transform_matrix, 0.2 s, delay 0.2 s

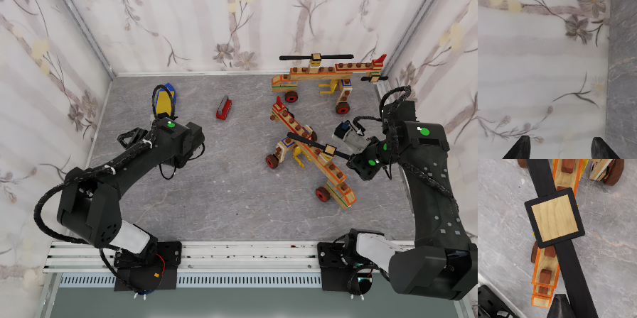R 213 -281 194, 23 25 -94, 73 -69 0, 0. L 268 340 227, 38 89 -26, 0 -28 -96, 49. Camera -127 9 879, 47 2 -88, 1 -100 -2
right matrix: 0.645 0.727 0.234 0.213 0.685 -0.686 0.246 -0.281 0.340 0.001 -0.941 0.194; gripper: 0.000
left matrix: 0.923 -0.002 0.384 0.268 -0.370 -0.276 0.887 0.340 0.104 -0.961 -0.256 0.227; gripper: 0.049

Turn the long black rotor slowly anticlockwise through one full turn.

right matrix: 0.635 0.736 0.237 0.240 0.694 -0.677 0.245 -0.294 0.341 0.008 -0.940 0.194
left matrix: 0.923 -0.002 0.385 0.268 -0.370 -0.276 0.887 0.340 0.105 -0.961 -0.255 0.228
